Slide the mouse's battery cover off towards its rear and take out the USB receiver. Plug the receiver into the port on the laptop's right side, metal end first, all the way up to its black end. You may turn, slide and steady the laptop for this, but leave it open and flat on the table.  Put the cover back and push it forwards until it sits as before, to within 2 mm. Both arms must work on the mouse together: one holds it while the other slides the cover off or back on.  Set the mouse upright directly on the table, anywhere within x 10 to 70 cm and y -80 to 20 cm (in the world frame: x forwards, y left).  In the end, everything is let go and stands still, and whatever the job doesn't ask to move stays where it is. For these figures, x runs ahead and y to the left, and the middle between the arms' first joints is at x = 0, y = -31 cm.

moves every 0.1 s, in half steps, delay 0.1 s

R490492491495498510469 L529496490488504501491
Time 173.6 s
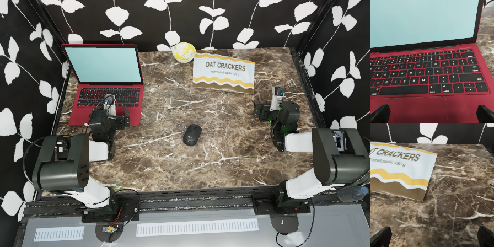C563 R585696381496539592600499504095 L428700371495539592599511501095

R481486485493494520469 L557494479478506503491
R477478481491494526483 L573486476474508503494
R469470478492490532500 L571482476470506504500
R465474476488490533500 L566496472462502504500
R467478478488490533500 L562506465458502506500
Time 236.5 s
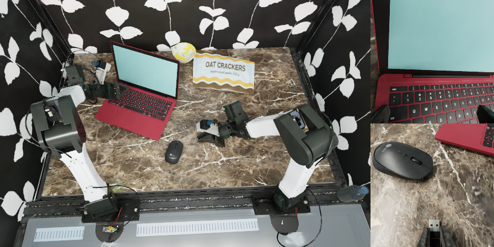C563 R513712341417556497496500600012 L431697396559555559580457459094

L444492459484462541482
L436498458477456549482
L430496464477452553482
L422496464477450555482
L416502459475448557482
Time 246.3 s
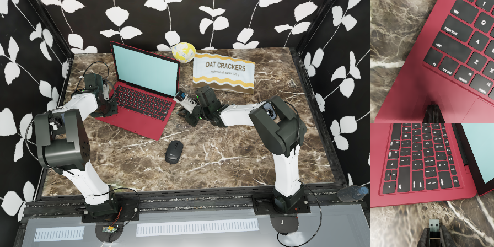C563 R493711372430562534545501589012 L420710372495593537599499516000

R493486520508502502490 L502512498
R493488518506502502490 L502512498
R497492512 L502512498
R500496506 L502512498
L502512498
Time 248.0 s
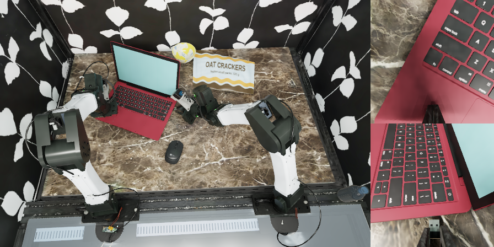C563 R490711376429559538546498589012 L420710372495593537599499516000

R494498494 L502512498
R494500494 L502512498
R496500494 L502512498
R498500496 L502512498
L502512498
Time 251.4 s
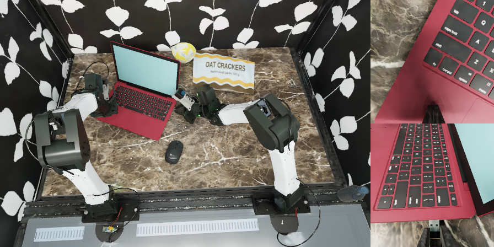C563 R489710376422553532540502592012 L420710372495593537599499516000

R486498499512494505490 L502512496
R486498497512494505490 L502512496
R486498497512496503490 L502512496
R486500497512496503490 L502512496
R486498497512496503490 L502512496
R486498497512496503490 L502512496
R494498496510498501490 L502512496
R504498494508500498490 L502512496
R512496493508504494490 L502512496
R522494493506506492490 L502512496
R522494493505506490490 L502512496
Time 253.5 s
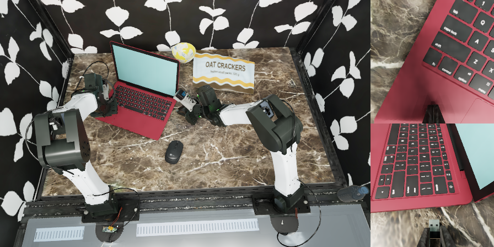C563 R492712375427559535544500590012 L420710372495593537599499516000

R506484502504504496490 L502512496
R508484504504504498490 L502512496
R508484504504504498490 L502510496
R508484504504504498490 L502512496
R508482504504504498490 L502512496
R508484504504504498490 L502512496
R506484502 L502512496
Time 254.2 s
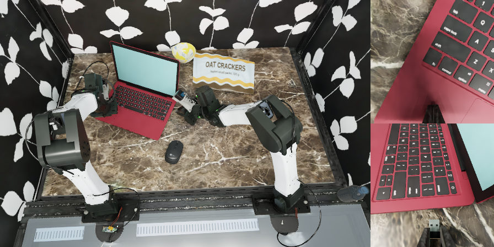C563 R492711375428559536544499590012 L420710372495593537599499516000

R504488502 L502512496
R504496498 L502512496
R502504496 L502512496
R502506496 L502512496
R502504498 L502512496
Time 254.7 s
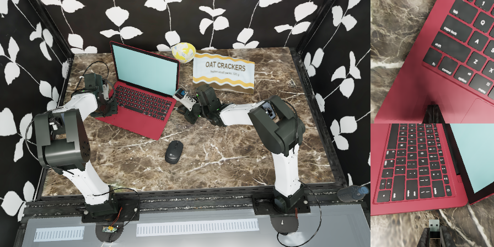C563 R492709375429559538546498589012 L420710372495593537599499516000

L502510496
L502512496
L502512496
L502512496
L502510496
R494500502 L502512496
R488502503 L502512496
R486502503 L502512496
R482504505 L502512496
R478506507 L502512496
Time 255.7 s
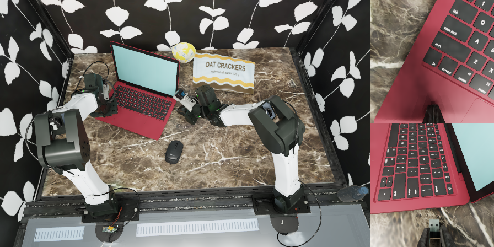C563 R492710374429559538545498589012 L420710372495593537599499516000

R479506509 L502512496
R481508509 L502512496
R488514507 L502512496
R490516507 L502512496
R490516507 L502512496
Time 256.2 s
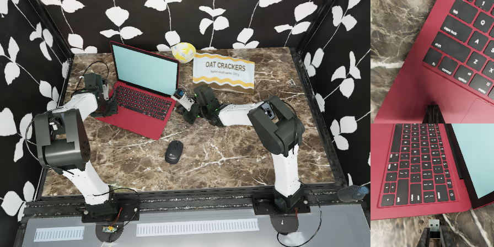C563 R490708375428558538545497589012 L420710372495593537599499516000

R490516507 L502512496
R492514506 L502512496
R496510502 L502512496
L502512496
L502512496
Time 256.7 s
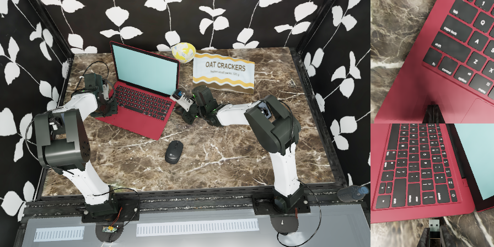C563 R489711375429559538545497589012 L420710372495593537599499516000

L502512496
L502512496
L502512496
L502512496
L502512496
L502512496
L502512496
R498500500 L502512496
R496502500 L502512496
R494500500 L502512496
R496500498 L502512496
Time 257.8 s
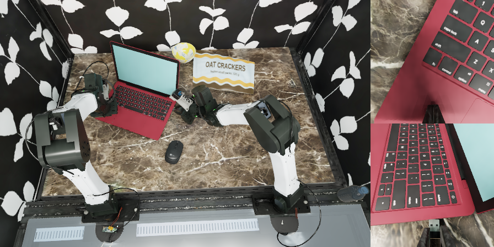C563 R489710375428559538545498589012 L420710372495593537599499516000

R496498496 L502512496
R498498496 L502512496
R498496494 L502512496
R498496494 L502512496
R496496496502494504490 L502512496
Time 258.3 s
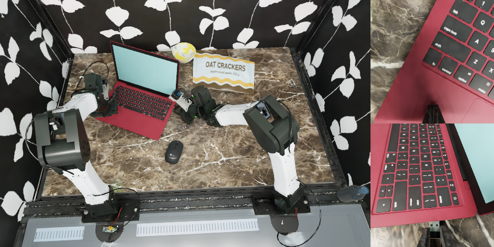C563 R488711375429559538546497589012 L420710372495593537599499516000

R496498498503490510490 L502512496
R496498498505484514490 L502512496
R496500500507480518490 L502512496
R496500498507480516490 L502512496
R492498498507480516490 L502512496
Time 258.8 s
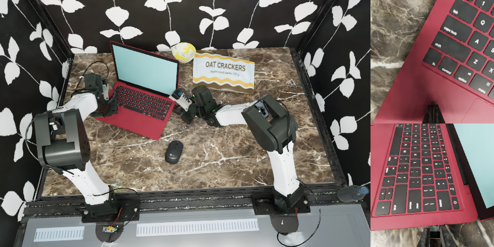C563 R487711376424555536542499591012 L420710372495593537599499516000

R496498498507486510490 L502512496
R496498498508490506490 L502512496
R498498498508494504490 L502512496
R498498498506494504490 L502512496
R500498498506496502490 L502512496
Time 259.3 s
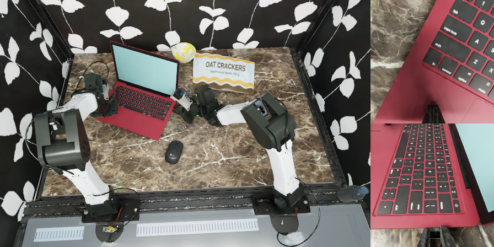C563 R486711376420550533538500593012 L420710372495593537599499516000

R502498498504496500490 L502512496
R504498496 L502512496
R504498496 L502512496
R504500496 L502512496
R502500496 L502512496
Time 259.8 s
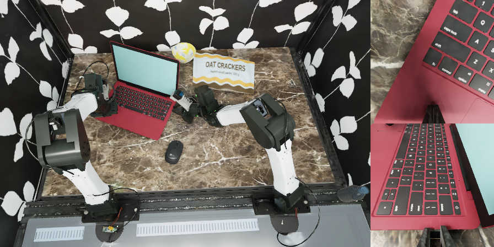C563 R486711376420549533537498593012 L420710372495593537599499516000

R502498496 L502512496
R500500494 L502512496
R500500494 L502512496
R500500494 L502512496
R500500496 L502512496
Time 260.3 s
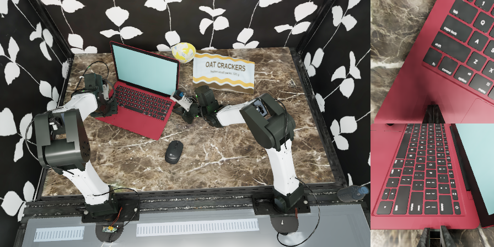C563 R486711376419549533537497593012 L420710372495593537599499516000

R500500496 L502510496
R500500496 L502512496
R500500496 L502512496
R500500496 L502512496
R500500496 L502512496
L502512496
L502512496
R496498500 L502512496
R492498504 L502512496
R488496505 L502512496
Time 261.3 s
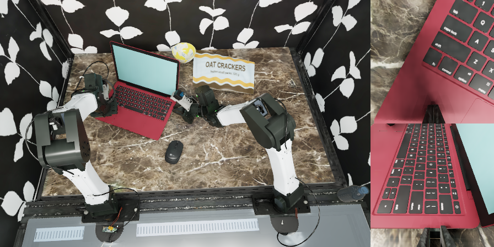C563 R487711376419549533536498593012 L420710372495593537599499516000

R484496507 L502512496
R484496507 L502512496
R486494507 L502512496
R486494507 L502512496
R486496507 L502512496
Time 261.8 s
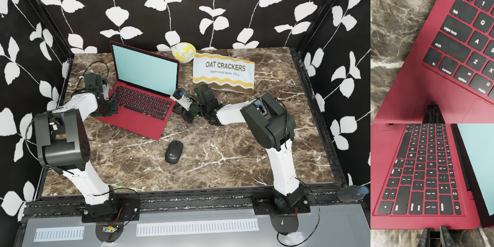C563 R486711376420550532536499593012 L420710372495593537599499516000

R486496507 L502510496
R486494507 L502512496
R486496507 L502512496
R500500500500500500490 L502512496
L502512496
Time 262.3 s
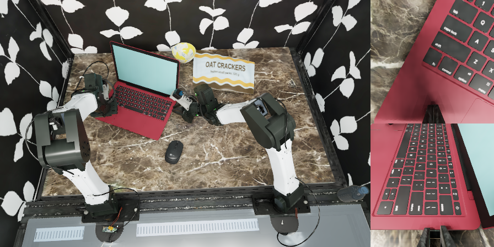C563 R486711376420551531536499593012 L420710372495593537599499516000

L502512496
L502512496
R500500498500500500525 L502512496
R502498498500500500525 L502512496
R514492495500500500519 L502510496
R526488499 L502508496
R546472493 L502498494
R560452493506506498500 L503490490
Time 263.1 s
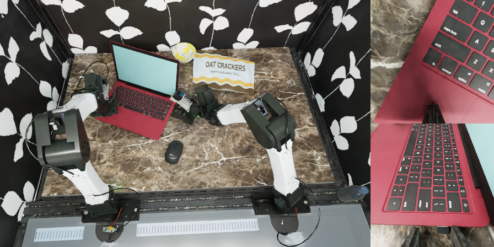C563 R487711373419551527533502594036 L420710372495593537599499516000

R573432492508506500500 L503472480498500500500
R580422494508506498500 L504454472
R560448499508504498500 L504444462
R538476504506504496500 L504436464
R520504503504502494500 L502440470
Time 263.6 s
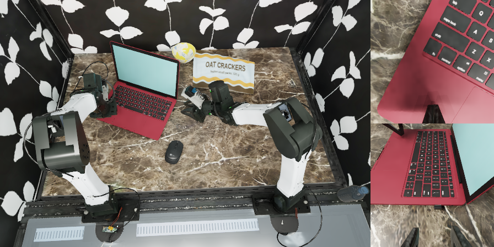C563 R497698371418549529534501594036 L420708369495593535599499516000

R518518503500504492500 L504452472
R516514505502504494500 L503462474
R516510509502506494500 L503464476
R514508509504504496500 L501462480
R510504509504504496500 L501460482
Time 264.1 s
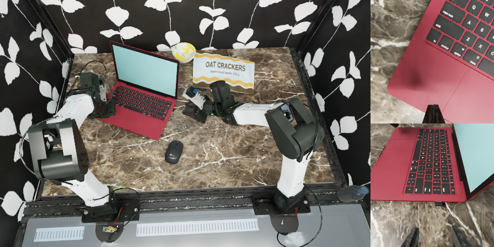C563 R499699370418550528533502594036 L420703365495594535599499517000

R508502508504504498500 L501460482506502500500
R505498510 L503464486506502500500
R504496508 L503470490
R502494506 L502472494
R498494504 L502474496
